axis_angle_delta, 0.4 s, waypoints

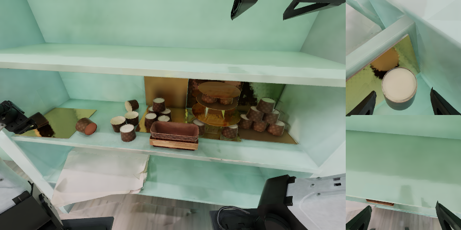R 194 -176 418, 83 -2 -55, -2 -100 1, 92. L 391 550 55, 65 20 -73, 38 75 54, 72. Camera -94 -4 402, 82 -6 -56, -6 -100 2

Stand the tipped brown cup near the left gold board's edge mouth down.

right position: 0.0 0.0 0.0
left position: 1.8 -0.4 -1.5; rotation: -0.09 1.00 -0.01 6.4; gripper: 7.2
